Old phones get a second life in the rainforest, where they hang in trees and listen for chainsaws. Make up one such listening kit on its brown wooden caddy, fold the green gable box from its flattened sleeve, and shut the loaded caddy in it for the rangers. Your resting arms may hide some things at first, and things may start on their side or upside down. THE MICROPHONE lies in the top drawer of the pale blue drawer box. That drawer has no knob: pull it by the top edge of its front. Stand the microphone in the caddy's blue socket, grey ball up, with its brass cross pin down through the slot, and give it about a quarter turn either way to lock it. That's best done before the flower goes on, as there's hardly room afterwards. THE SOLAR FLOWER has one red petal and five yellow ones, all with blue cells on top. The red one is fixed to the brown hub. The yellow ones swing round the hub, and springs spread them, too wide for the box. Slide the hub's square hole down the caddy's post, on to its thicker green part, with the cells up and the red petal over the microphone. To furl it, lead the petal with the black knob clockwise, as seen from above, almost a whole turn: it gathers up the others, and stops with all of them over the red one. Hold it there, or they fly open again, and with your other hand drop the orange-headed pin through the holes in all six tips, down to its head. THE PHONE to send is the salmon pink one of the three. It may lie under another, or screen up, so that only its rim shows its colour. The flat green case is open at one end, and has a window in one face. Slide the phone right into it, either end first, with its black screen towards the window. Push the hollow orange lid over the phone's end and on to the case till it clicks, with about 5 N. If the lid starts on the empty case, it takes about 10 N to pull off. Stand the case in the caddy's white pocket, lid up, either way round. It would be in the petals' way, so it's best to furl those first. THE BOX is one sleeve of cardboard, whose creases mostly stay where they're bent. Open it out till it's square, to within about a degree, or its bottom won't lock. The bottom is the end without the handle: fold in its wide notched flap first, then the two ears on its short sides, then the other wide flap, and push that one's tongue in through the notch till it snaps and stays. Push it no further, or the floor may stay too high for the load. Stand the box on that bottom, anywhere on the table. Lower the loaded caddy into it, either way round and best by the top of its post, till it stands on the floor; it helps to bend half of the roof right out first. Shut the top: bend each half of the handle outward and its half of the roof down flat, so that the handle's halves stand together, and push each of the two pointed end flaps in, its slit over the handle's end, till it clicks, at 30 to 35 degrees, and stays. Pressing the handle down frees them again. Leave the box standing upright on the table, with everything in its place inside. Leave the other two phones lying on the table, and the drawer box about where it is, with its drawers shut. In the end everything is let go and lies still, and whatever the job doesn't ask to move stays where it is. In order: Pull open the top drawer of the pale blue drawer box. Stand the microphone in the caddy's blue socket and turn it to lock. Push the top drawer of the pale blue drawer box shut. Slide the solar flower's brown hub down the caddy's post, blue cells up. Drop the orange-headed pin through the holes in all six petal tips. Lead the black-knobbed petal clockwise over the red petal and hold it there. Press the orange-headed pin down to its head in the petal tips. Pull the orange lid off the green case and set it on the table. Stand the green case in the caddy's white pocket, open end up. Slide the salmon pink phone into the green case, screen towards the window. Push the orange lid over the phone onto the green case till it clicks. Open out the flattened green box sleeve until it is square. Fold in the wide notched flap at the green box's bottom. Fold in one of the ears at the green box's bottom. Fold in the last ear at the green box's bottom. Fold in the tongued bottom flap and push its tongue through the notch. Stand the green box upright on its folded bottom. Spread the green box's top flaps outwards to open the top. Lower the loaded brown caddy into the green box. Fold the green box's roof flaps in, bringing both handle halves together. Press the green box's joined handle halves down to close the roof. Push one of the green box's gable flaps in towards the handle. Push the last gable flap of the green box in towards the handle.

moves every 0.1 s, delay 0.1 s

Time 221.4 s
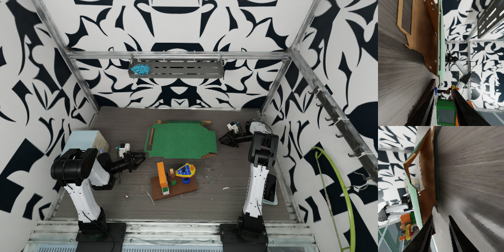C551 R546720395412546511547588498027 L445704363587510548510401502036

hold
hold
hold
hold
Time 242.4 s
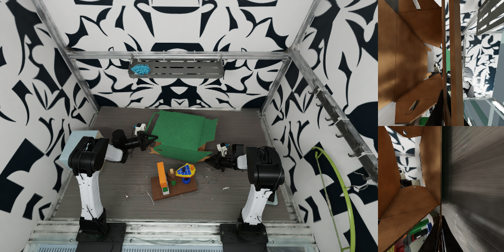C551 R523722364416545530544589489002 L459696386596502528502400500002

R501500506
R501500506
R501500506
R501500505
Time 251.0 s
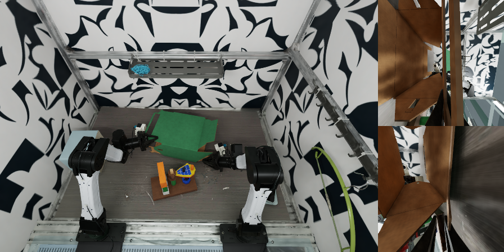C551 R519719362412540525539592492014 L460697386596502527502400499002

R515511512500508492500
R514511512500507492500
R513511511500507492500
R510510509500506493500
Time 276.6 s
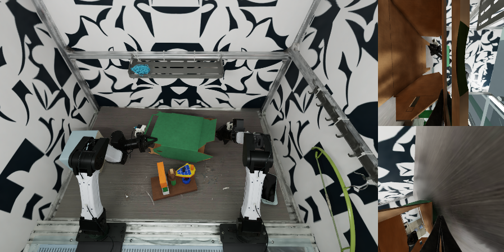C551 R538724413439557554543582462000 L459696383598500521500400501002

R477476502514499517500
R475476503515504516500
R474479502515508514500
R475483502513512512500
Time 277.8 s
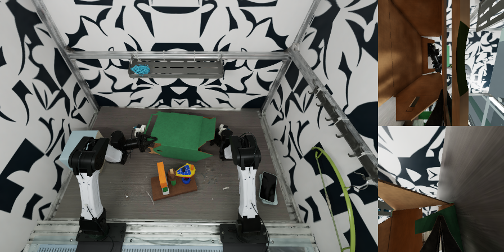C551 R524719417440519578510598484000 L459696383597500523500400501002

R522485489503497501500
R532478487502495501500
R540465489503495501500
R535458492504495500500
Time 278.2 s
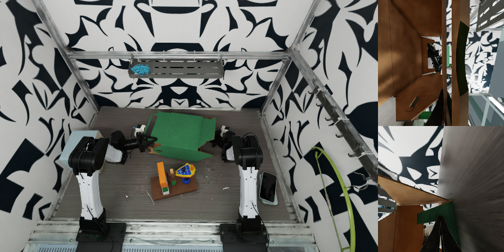C551 R528718415438518576509598484000 L459696383597500523500400501002

R529456495504492499500
R525460497503490499500
R523466498501490499500
R521465510502489500500
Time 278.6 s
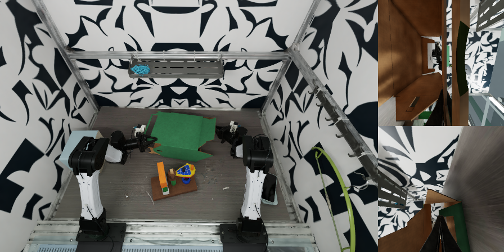C551 R538708415435515574508599488000 L459696383597500523500400501002

R521463519502489500500
R516466522503489499500
R508487525500488499500
R501512524495488499500
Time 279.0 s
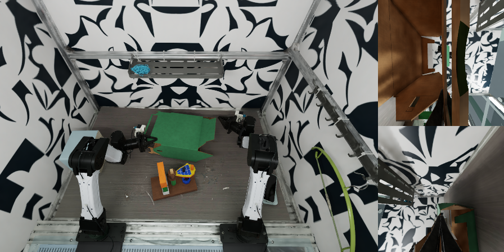C551 R544694423428510569509599496000 L459696383597500523500400501002

R498528524492488499500
R499527511491491500500
R497523502493492499500
R495518498496493499500
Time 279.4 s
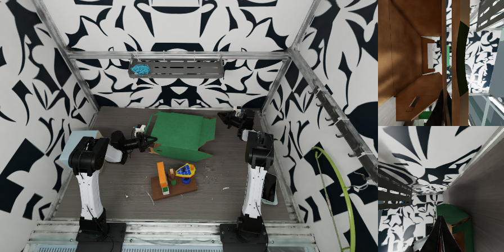C551 R544699431423512562510599493000 L459696383597500523500400501002

R495517500498493499500
R495518499498493499500
R494516498497494499500
R494513498498494499500
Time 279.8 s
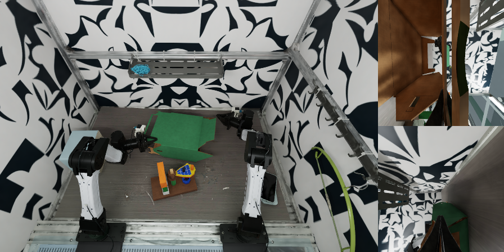C551 R543704432420514558511599492000 L459696383597500522500400501002

R494510498499494499500
R495510499499495500500
R495511498498495500500
R496510497498496500500
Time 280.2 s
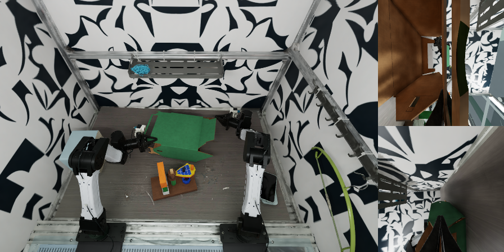C551 R541706432418514555512599492000 L459696383597500522500400501002

R498506497499496500500
R499503497499497500500
R500502497
R500502497
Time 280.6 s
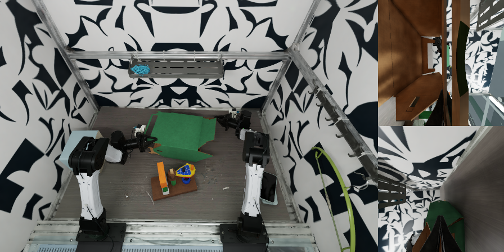C551 R540708432417515554512599491000 L459696383597500522500400501002

R500503497
R500502498
R501501499
R501502499
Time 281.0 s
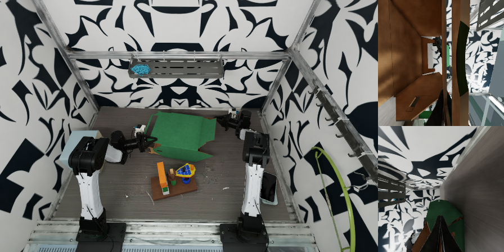C551 R540708432416515552512599491000 L459696383597500522500400501002

hold
hold
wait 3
R509488497495504500500
R517476494490508501500
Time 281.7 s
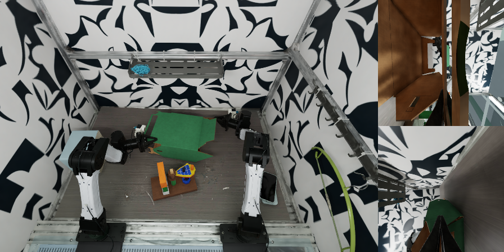C551 R540708431416515552512599490000 L459696383598500522500400501002

R518472493490509501500
R521462484488512501500
R522458476487514500500
R516467478488511500500
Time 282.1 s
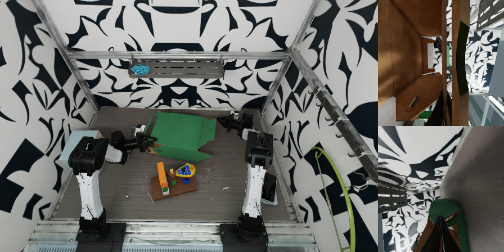C551 R543706427419521554509597477000 L459696383598500522500400501002

R508480476486511500500
R501496472483512500500
R490515469478513500500
R483519475478513499500
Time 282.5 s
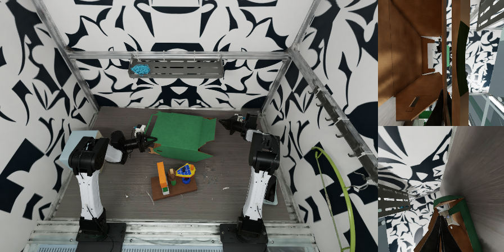C551 R545703418424529558506592462000 L459696383598500522500400501002

R483511487485510498500
R477511494486509498500
R476512500487510498500
R475515503487511498500
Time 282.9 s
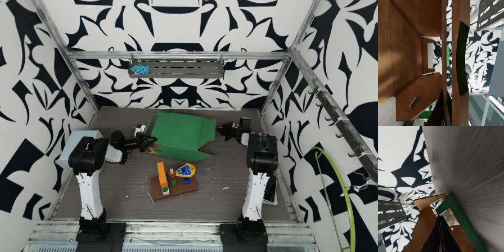C551 R538711414428540557504584445000 L459696383598500522500400501002

R470516505487510498500
R468518507487510498500
R473513508494509503500
R477506509501507508500
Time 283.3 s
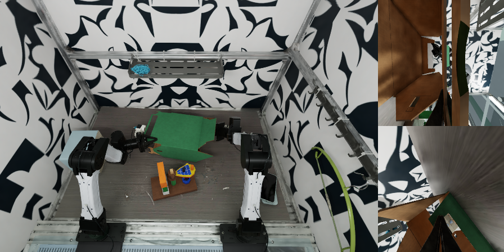C551 R527715414431547555502577437000 L459696383598500522500400501002

R483499509505506508500
R484497508505506507500
R487495506504504504500
R489494503503503503500
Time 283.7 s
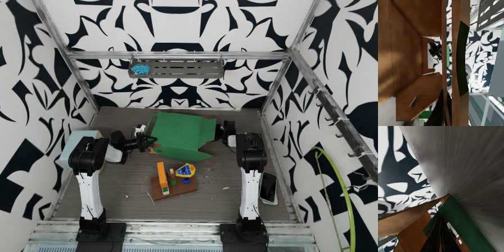C551 R522717417431542559495578438000 L459696383598500522500400501002

R492494502502502502500
R494495501
R508497497
R522497494
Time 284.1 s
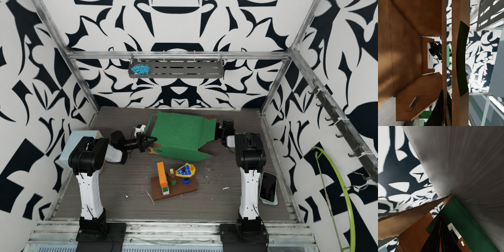C551 R521716417431540560493579439000 L459696383598500522500400501002

R536495491502500501500
R545490490502498501500
R543484493504498501500
R540479495505497502500
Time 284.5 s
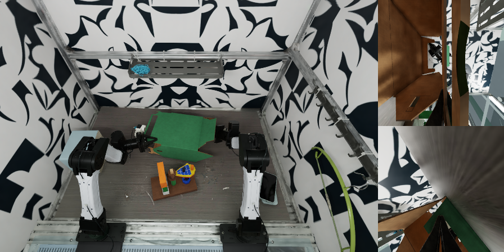C551 R531719415431540560491578438000 L459696383598500522500400501002

R536475497505495502500
R534474499505494503500
R532470511506494503500
R532469521506494504500
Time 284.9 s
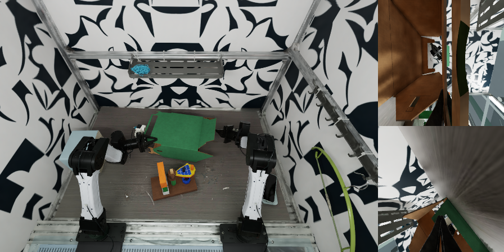C551 R543716415429537560490579439000 L459696383598500522500400501002

R526476523505494504500
R509489524501493504500
R496499523498493505500
R489499524498493504500
